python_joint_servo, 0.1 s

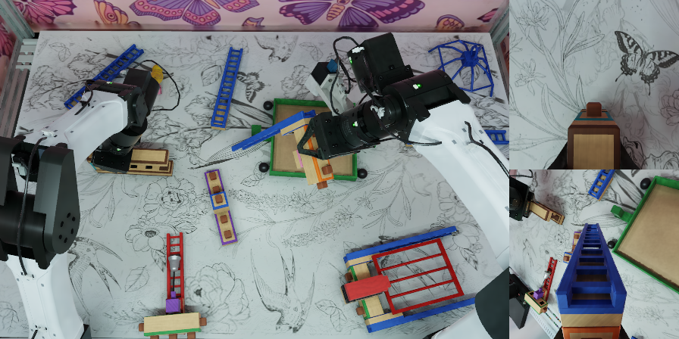R joints 21 99 89 -60 -28 6, 336 -90 202, 11 55 -82, 38 -79 -48, 31. L joints -11 123 87 -58 -30 -99, 389 309 39, 3 50 -87, 100 -6 0, 31. Camera 3 2 866, 40 0 -92, 0 -100 0
right.servo_j([0.363, 1.722, 1.556, -1.048, -0.487, 0.099])
right.gripper.move(0.031)
left.servo_j([-0.198, 2.139, 1.514, -1.021, -0.516, -1.733])
left.gripper.move(0.031)

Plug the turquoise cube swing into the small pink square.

right.servo_j([0.385, 1.701, 1.547, -1.001, -0.485, 0.177])
right.gripper.move(0.000)
left.servo_j([-0.197, 2.131, 1.525, -1.040, -0.513, -1.731])
left.gripper.move(0.000)
